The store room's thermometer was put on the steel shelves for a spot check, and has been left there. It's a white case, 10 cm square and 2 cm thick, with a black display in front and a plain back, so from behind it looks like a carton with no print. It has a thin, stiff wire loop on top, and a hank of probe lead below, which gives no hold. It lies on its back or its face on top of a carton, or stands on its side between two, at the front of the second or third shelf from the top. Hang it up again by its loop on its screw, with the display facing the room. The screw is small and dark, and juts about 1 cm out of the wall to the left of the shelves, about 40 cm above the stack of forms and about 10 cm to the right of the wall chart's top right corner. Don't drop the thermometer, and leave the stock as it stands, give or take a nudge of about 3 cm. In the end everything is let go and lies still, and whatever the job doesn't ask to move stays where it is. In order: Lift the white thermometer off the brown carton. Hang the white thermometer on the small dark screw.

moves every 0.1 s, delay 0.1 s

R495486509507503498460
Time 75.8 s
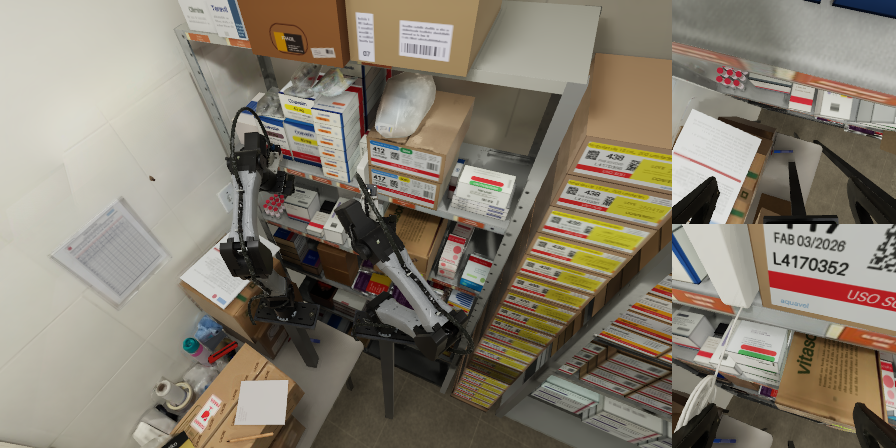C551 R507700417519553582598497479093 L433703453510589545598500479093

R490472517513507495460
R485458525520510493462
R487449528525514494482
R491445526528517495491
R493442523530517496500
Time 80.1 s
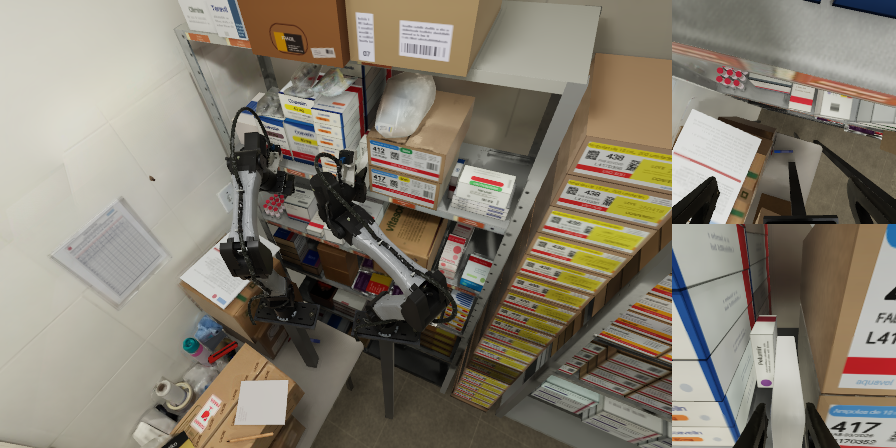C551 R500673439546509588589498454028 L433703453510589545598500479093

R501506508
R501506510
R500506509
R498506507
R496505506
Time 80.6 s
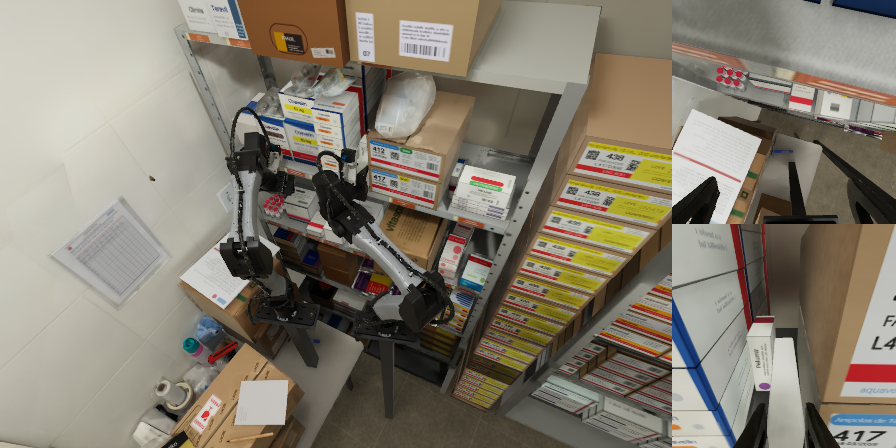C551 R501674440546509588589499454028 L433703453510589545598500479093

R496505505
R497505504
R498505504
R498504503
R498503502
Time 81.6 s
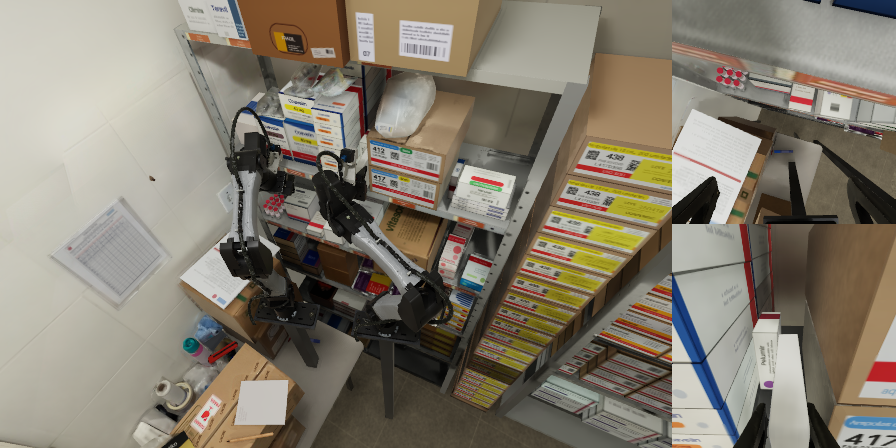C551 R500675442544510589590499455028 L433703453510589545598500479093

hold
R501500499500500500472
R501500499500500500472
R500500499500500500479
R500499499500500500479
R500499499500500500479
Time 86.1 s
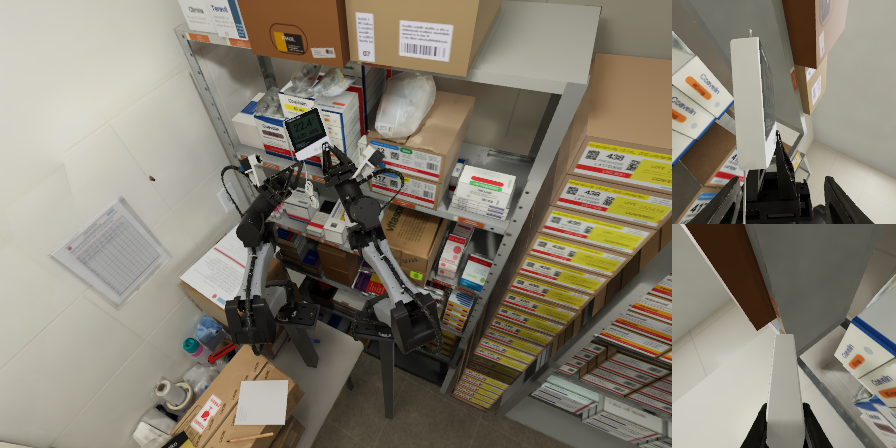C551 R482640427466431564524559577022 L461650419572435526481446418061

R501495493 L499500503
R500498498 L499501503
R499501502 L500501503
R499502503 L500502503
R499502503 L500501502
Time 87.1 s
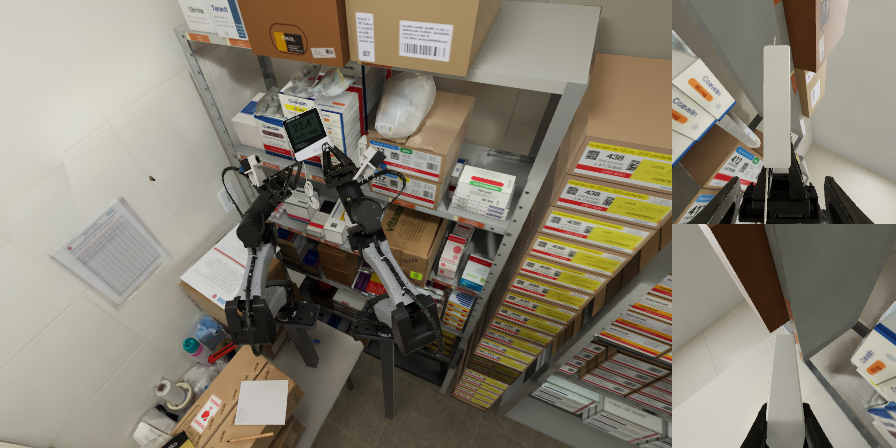C551 R483638424466428560523556580022 L461650419571434527480446419061

R500502503
R500501503
hold
hold
hold
hold
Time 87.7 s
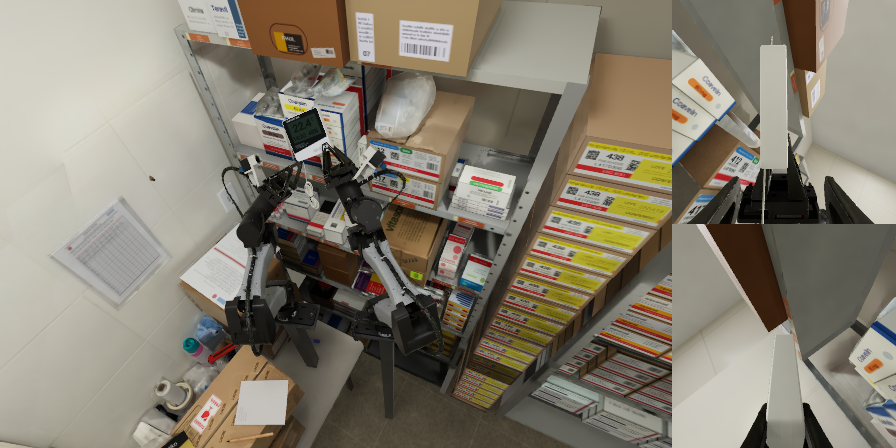C551 R483638424466428561523556579022 L461650419571434527480446419061

hold
L507490507
L514481514
L520473519
L520472523
L519476523498496499500
L519478521498495499500
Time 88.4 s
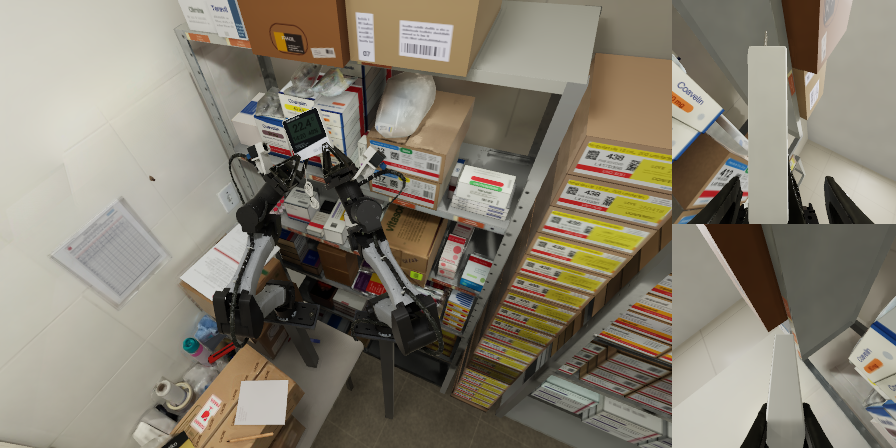C551 R483638424466428561523556579022 L467643423572435523477446419061

L512484515499495499500
L505490510500495499500
L500495507500496499500
L499494503
L499494500
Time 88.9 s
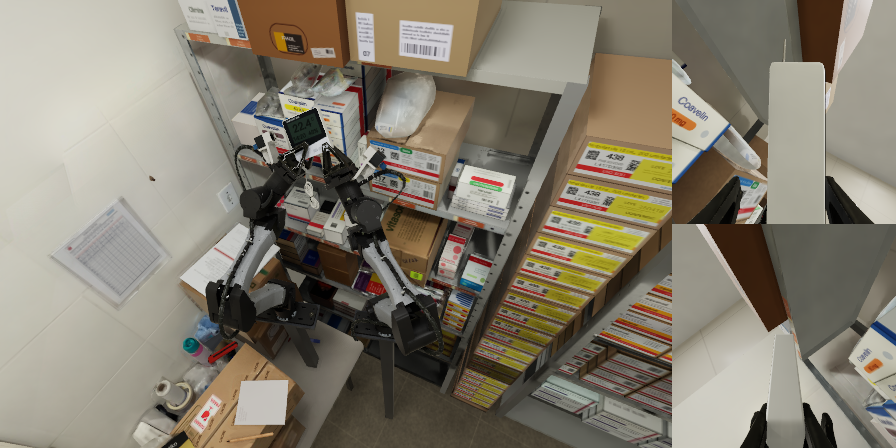C551 R483638424466428561523556579022 L471640427571435527480443420061

L499493499
L499494498
L500495498
L500498498
hold
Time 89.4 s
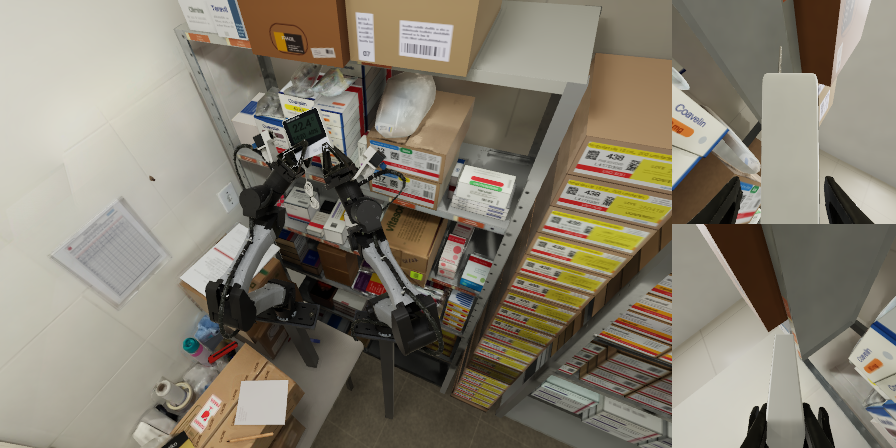C551 R483638424466428561523556579022 L471638428570435528480444419061

L500499499501500500460
L500499499501500500460
L500500499501500500460
L500501500500500501478
L500501500500500501479
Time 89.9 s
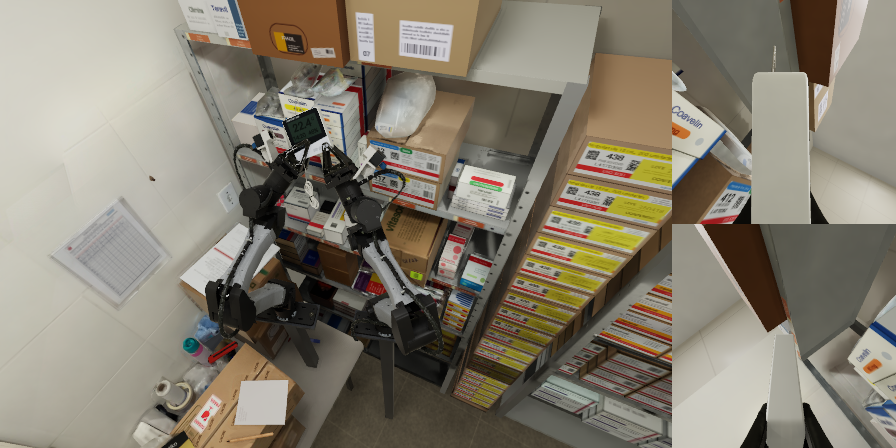C551 R483638425466428561523557579022 L471638427570434527480445419022

L500501500500500501479
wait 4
R500500499500500500534
R500500499500500500534
R500501500500500500527
R499504503
R498505504 L498498499
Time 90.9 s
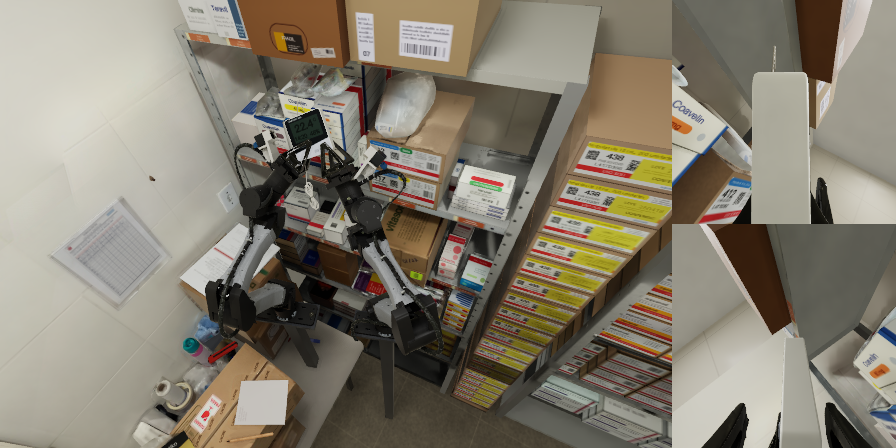C551 R483637423467427559522555580054 L472639427572436527480444420022

R498506504 L498498499
R505519494 L498498499
R512532484 L498498499
R513542477496499499500 L480508510500490504490
R510542476496497498500 L461519521499480509490
R499547496488496495500 L448530528497473514490
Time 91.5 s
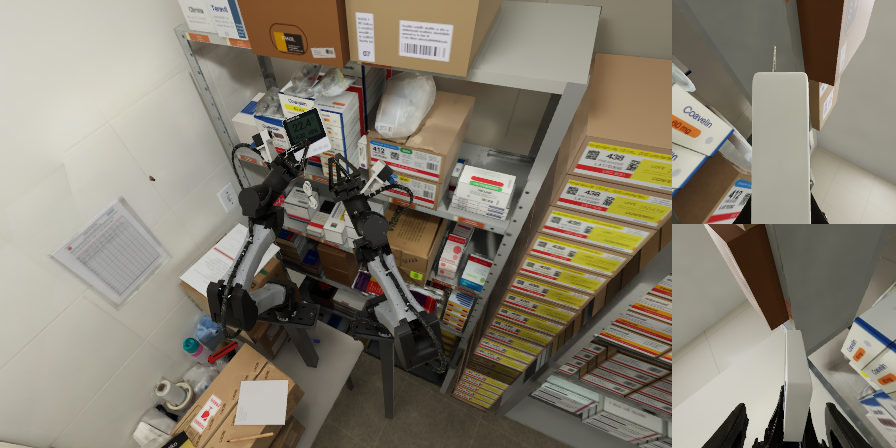C551 R488645416468427560523555580054 L468640430571437532487444418022

R490556517479497491500 L449538525494474516490
R482568536469496488500 L450540521491477517490
R480576542463496486500 L450541520490477518490
R484559532472497489500 L448543521488478517490
R489541521481498493500 L446544520487479517490
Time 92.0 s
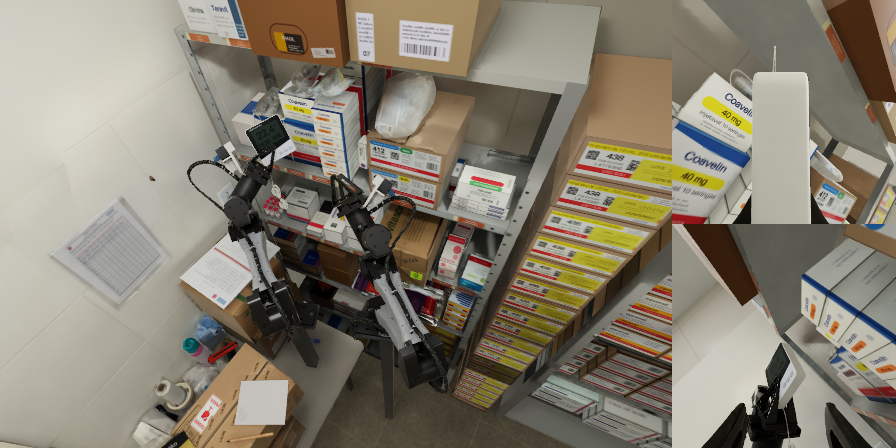C551 R486661419459445573526570567054 L442651440558453566535441427022

R494524510490498496500 L443544518487481516490
R497515505494499497500 L440544516487482516490
R498511503497499498500 L440544512488484516490
R498508502 L440542508490485516490
R499506501 L441541504491487516490
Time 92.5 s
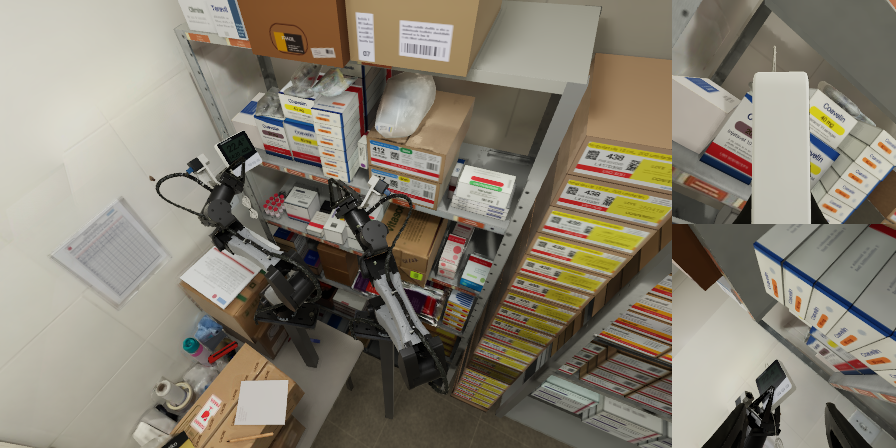C551 R484668423456457579529576558054 L414665447539475588565440454022

R499503500 L440539501492488516490
L439537499493490516490
L440533496495491517490
L441528495497492518490
L441527494498493518490
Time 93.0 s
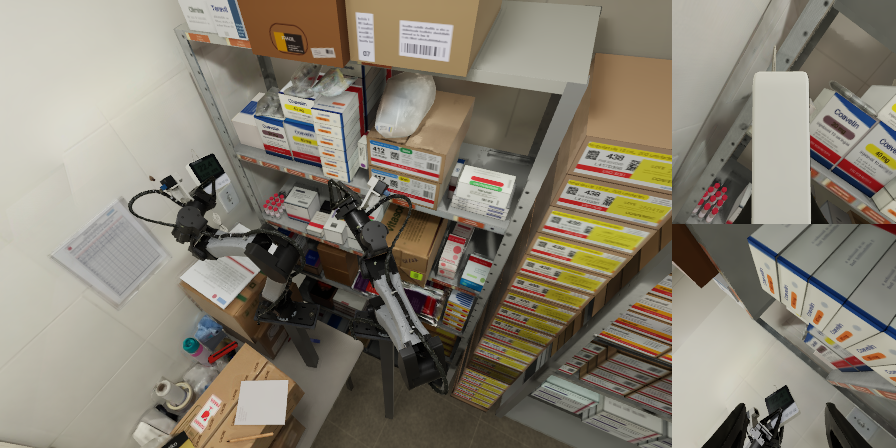C551 R483670423455457579529576558054 L385682447524491597578443475022

L440527492498494518490
L439529491499494518490
L439531490499494517490
L440533489499495517490
L462521493500497514490
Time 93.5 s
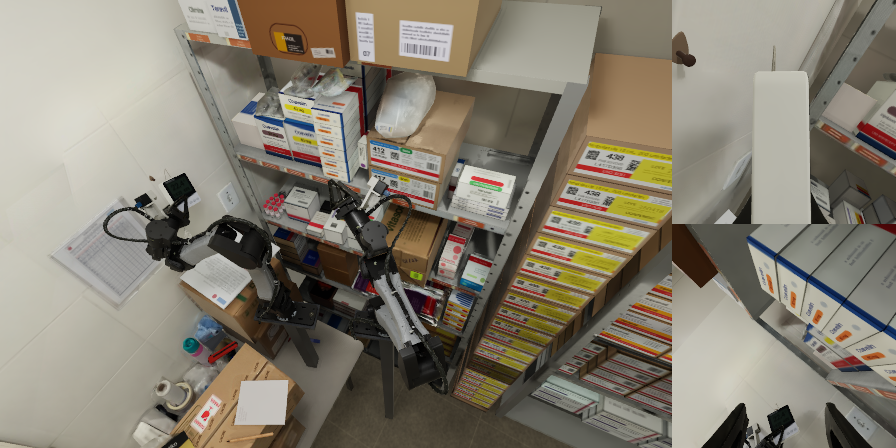C551 R483670423455458579529577558054 L358696443514497599588454486022

L483509497500499510490
L500500500500501507490
L503496501500502506490
L504496502500502504490
L503496502
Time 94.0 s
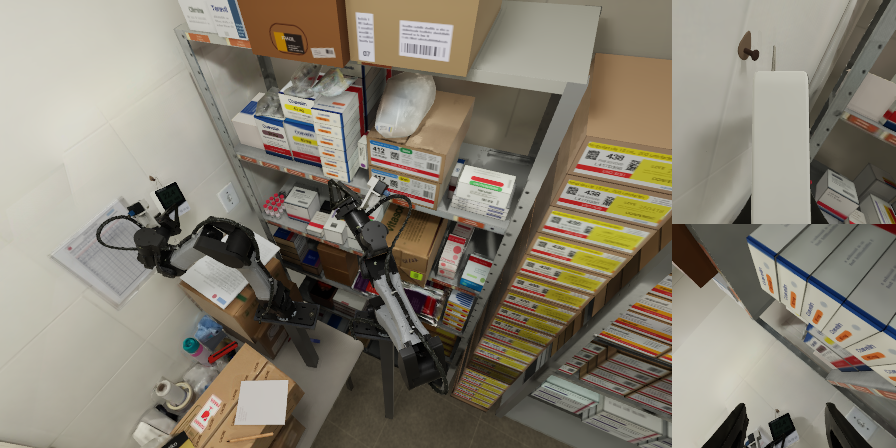C551 R483670423455458579529577558054 L350701441511498599592462489022

L503497501
L502497500
L501498500
L501498500
hold
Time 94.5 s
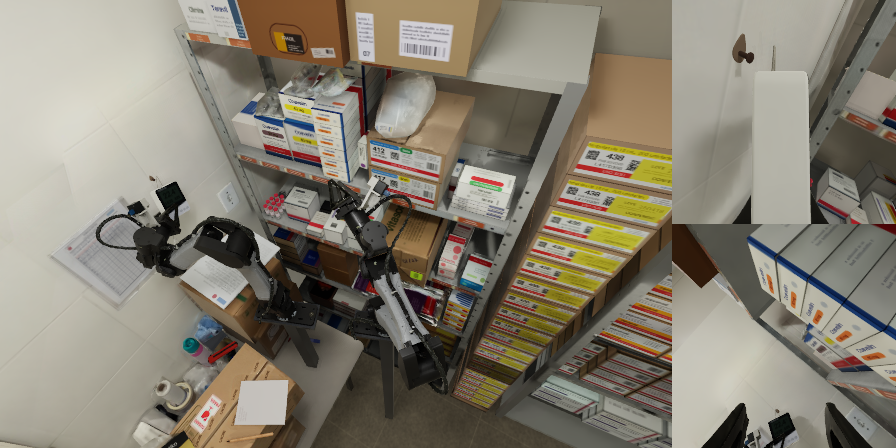C551 R483670423455457579529576558054 L350700441512498599592464488022

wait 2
L498499502
L496499503
L493500505
L491502506501500498490
L490506507
L488509507500499496490
L487509507500499496490
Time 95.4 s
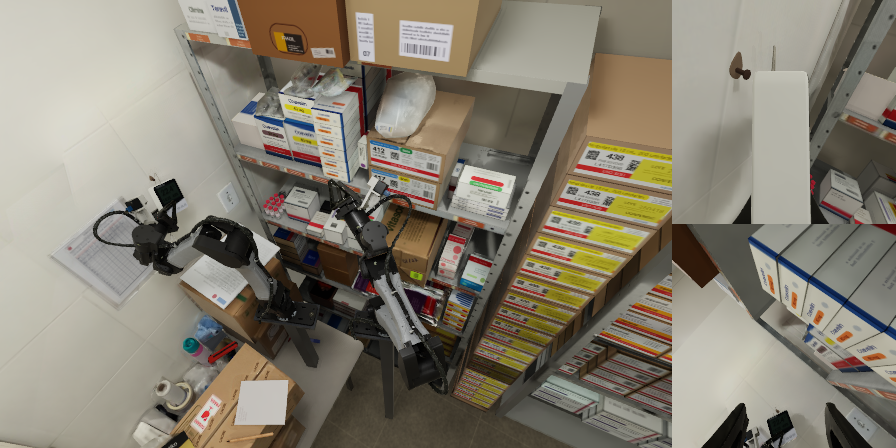C551 R483670423456457579529576558054 L349698442513498599593466487022

L487507508501499496490
L487508508501498496490
L488510506501498495490
L490508504501498496490
L491507503501497497490
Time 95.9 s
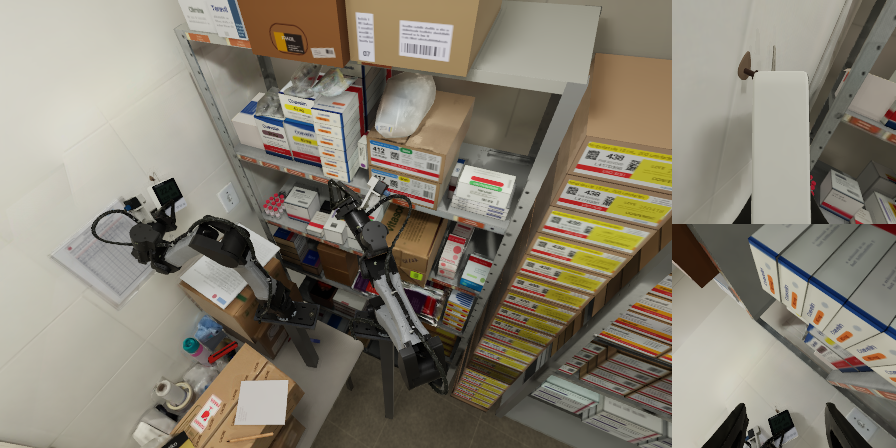C551 R483670423456457579529576558054 L348698444514498599593466486022

L491507503501497497490
L491507503501497496490
L492507503500498496490
L494506502500499497490
L497503501
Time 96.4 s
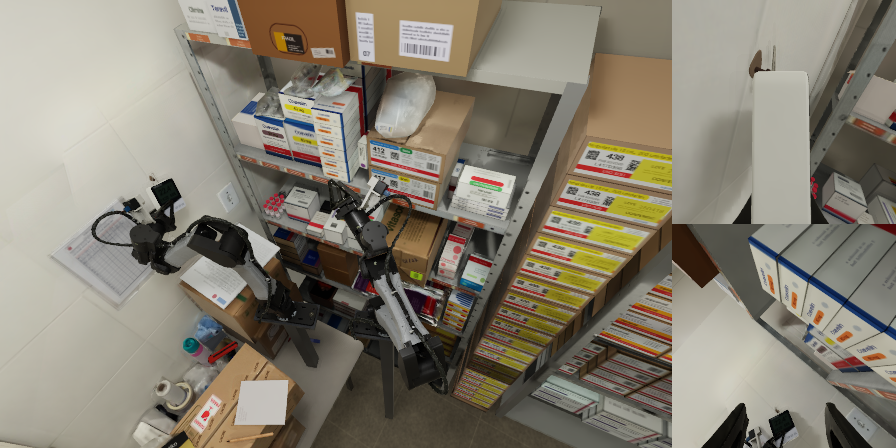C551 R483670423456457579529576558054 L346699444513497599593465487022

L497503501
L497503501
L500500500500500500490
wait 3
L502500500500499495490
L504501500500499490490
L503504499500499490490
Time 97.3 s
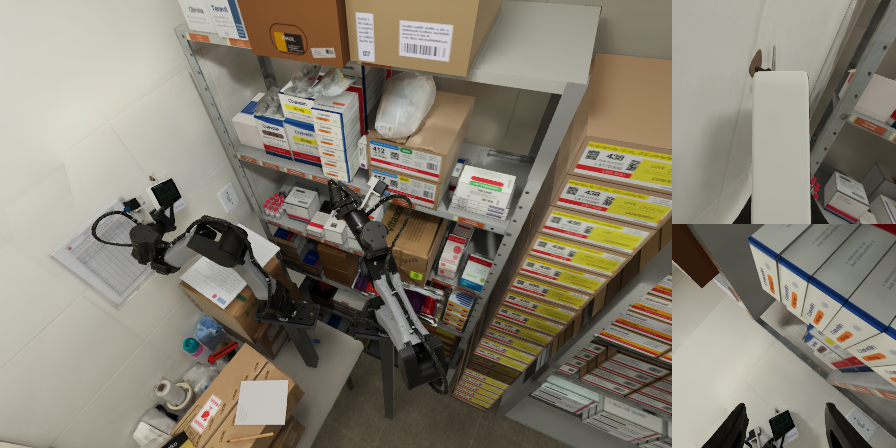C551 R483670423456457579529576558054 L346699444513497599593466487022

L502506498499499491490
L500509497499498494490
L499509497499498495490
L499511496499498495490
L498512494499499495490
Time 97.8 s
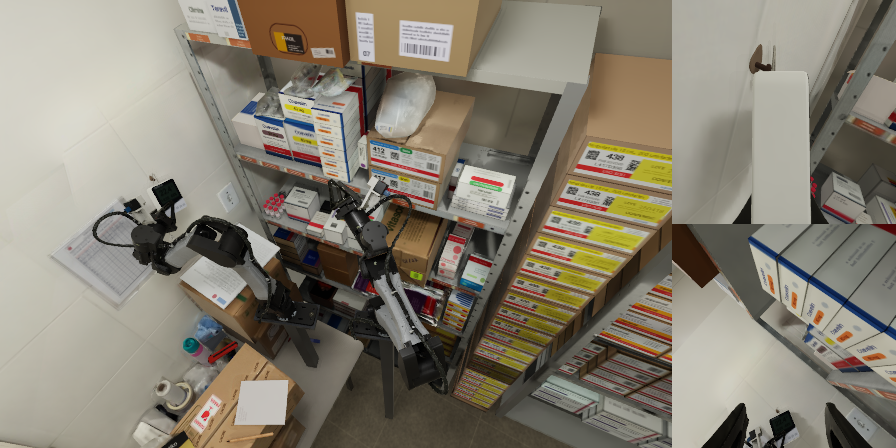C551 R483670423456457579529576558054 L347700444513497599592464487022

L498514494499499494490
L498516494498499494490
L498515494498499494490
L499514494498499494490
L500514495498500493490
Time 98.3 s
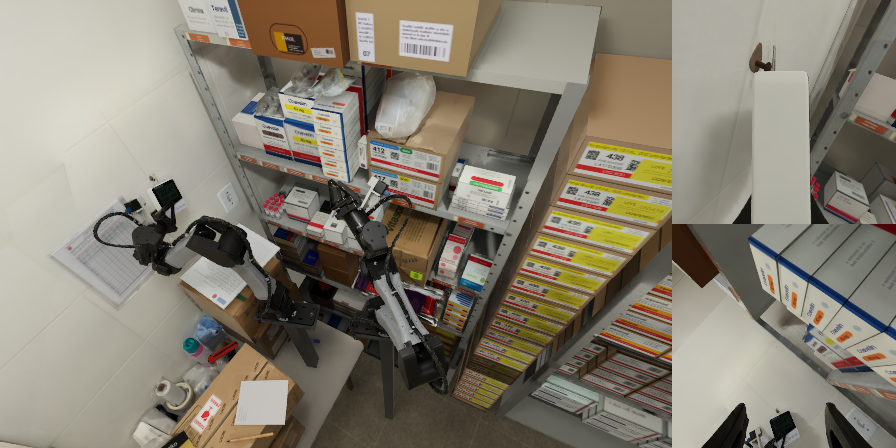C551 R483670423456457579529576558054 L346700444513497599593466487022

L500513495498500492490
L500513495498500492490
L500513494498500492490
L500512495498500492490
L499511496498500492490
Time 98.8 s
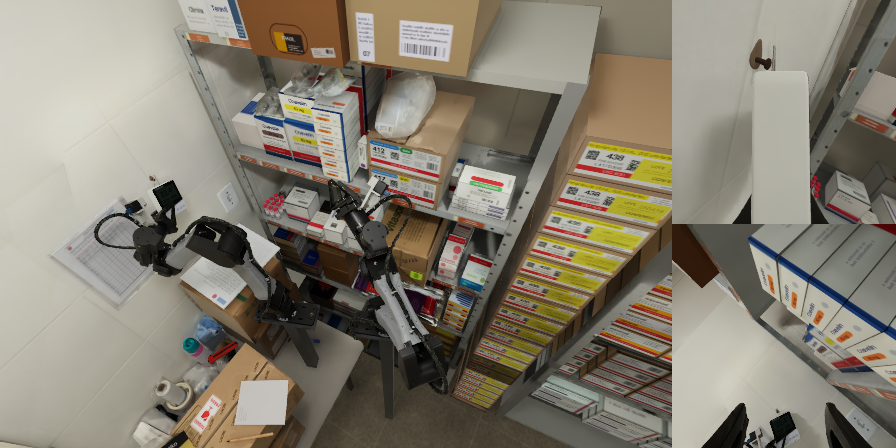C551 R483670423456457579529576558054 L347701444512497599593467488022

L499509498498500492490
L499508499498500493490
L499508499498501493490
L498508500498501493490
L498508500498501493490
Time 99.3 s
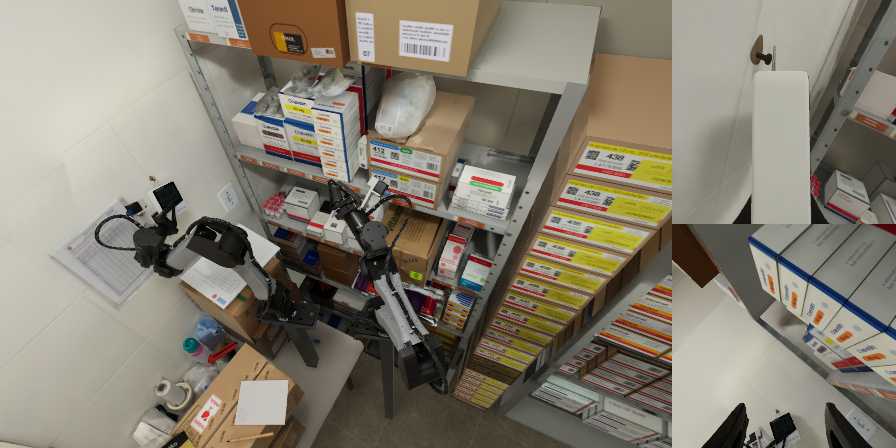C551 R483670423456457579529576558054 L347702443512497599593466488022

L498508500498501493490
L502501499498502495490
L506495499498504497490
L506493501498504497490
L506491503499503497490
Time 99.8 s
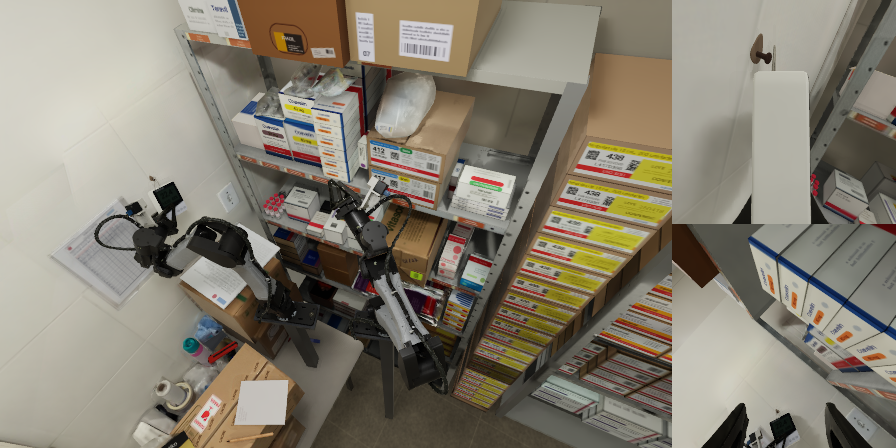C551 R483670423456457579529576558054 L347702443512497599593465488022

L505490504499503498490
L505490505
L504490505
L503490504
L503491504
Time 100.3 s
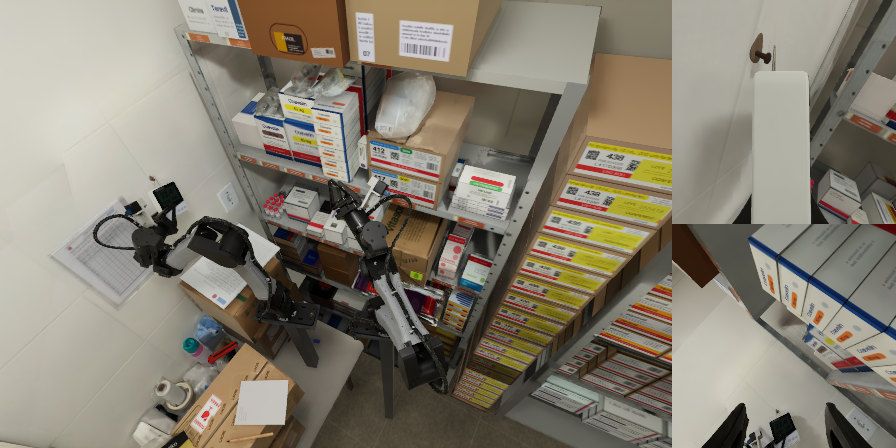C551 R483670423456457579529576558054 L348701443513498599591462487022

L502491504
L502491504
L502491504
L502491504
L502491504
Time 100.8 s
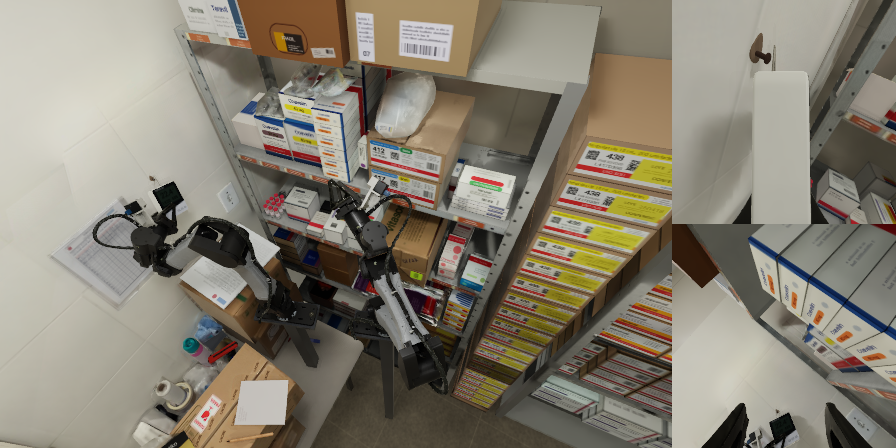C551 R483670423456457579529576558054 L348701443513498599591461487022

L505491502
L507491500
L509491498
L510491499
L511492499500501504490
L510491499500501505490
L509491499500501506490
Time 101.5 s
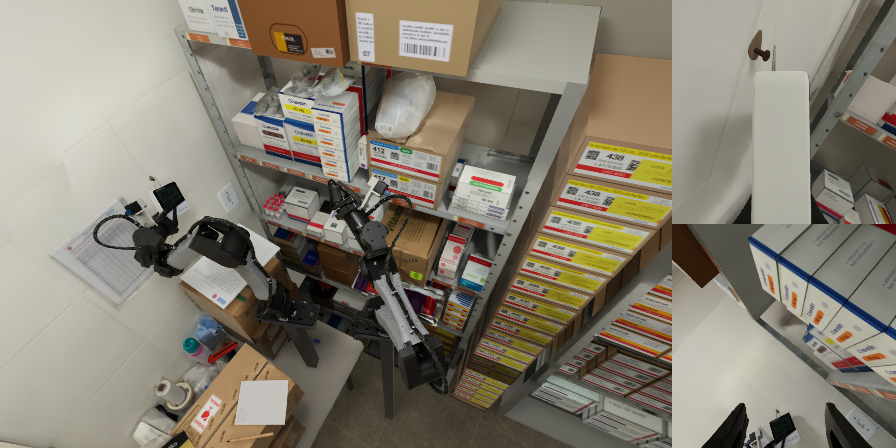C551 R483670423456457579529576558054 L349701442513498599590458487022

L508491500501501507490
L507491500501501507490
L507491500501501508490
L507491500501501508490
L507492500501501507490
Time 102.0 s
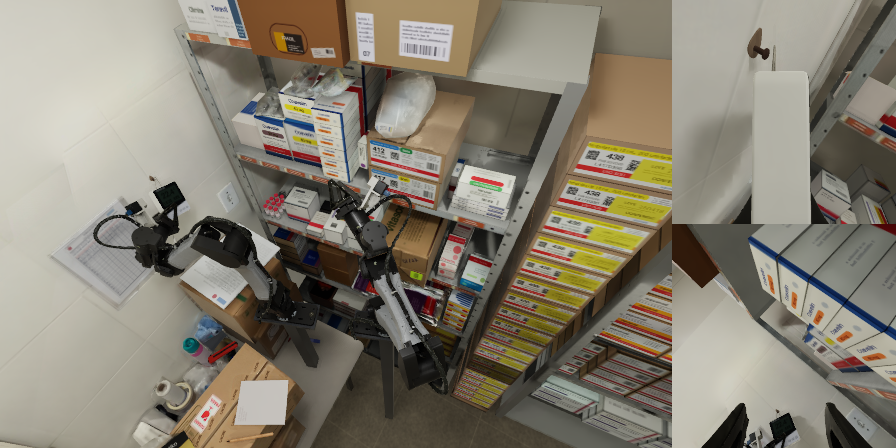C551 R483670423456457579529576558054 L349701442513498599589456487022

L506492500501502507490
L506492500501502507490
L505492500501502507490
L504494500501501506490
L503496500500501504490
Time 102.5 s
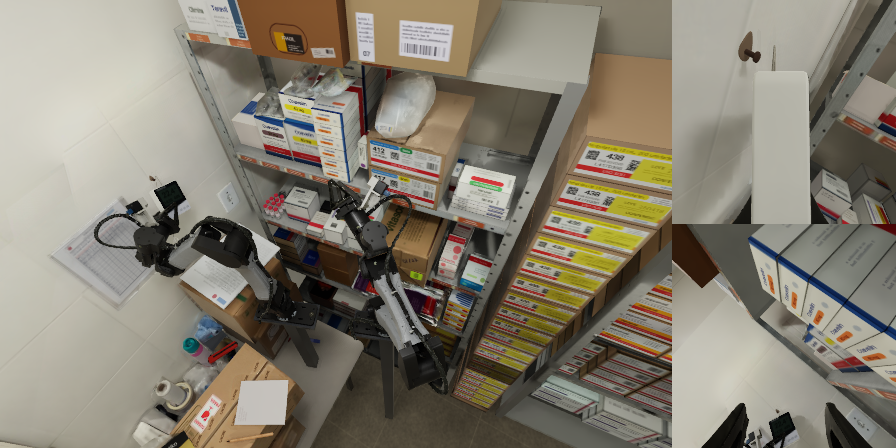C551 R483670423456457579529576558054 L350700442514498599590459487022

L501497501
hold
L499498500
L499497500
L500496500
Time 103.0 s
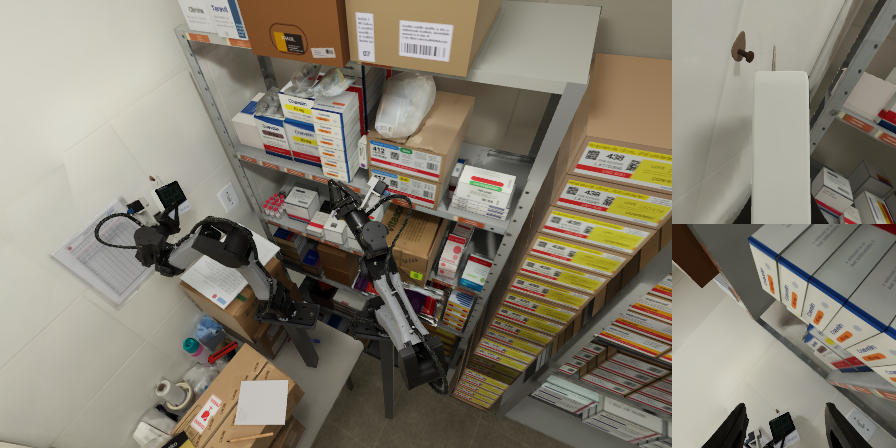C551 R483670423456457579529576558054 L351700442515499599591461486022

L500496500
L500497500
hold
hold
hold
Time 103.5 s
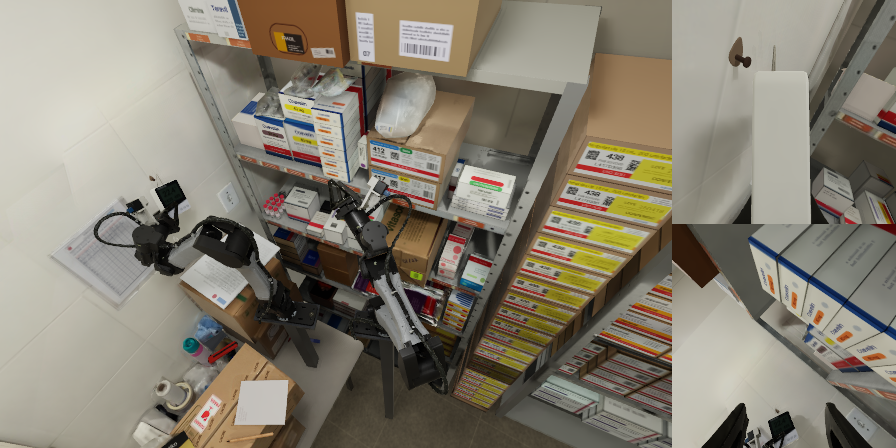C551 R483670423456457579529576558054 L351699442515499599591461486022

L497500501
L494500502500501501490
L491501503
L489504503
L487509504
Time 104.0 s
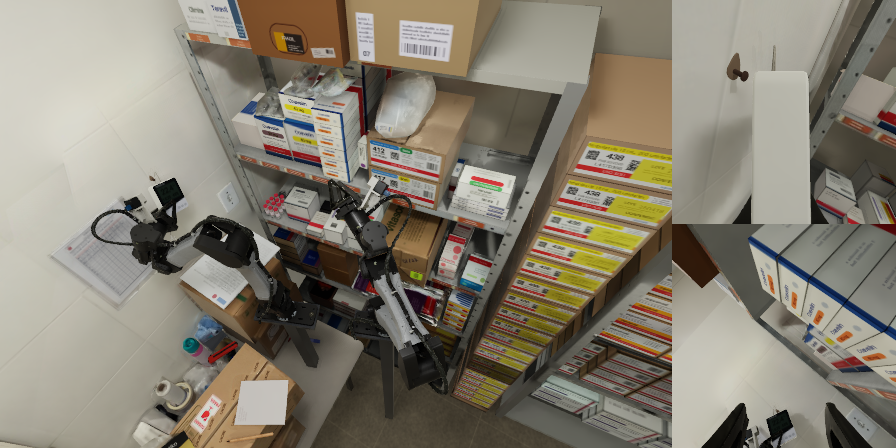C551 R483670423456457579529576558054 L350696442515499599592464486022

L490511503
L490510504
L490509505
L488509507
L490511507500501497490
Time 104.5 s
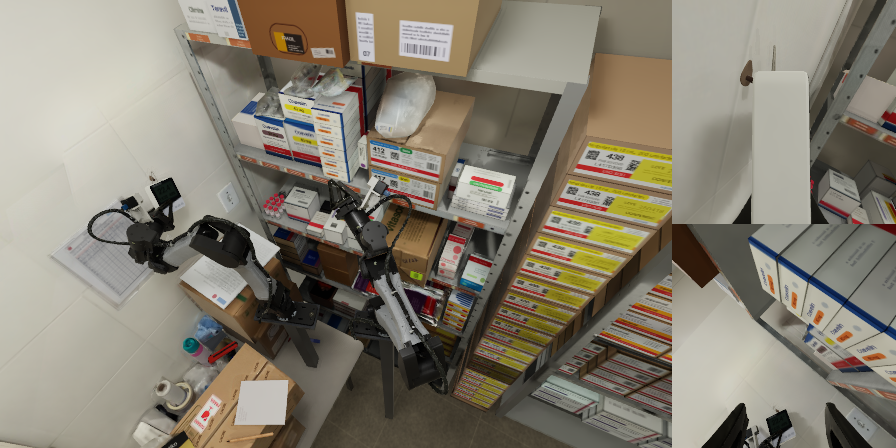C551 R483670423456457579529576558054 L347696443515499599593465486022

L493511506500501496490
L494511504500501496490
L495509503500500497490
L496508503
L496508503500500497490
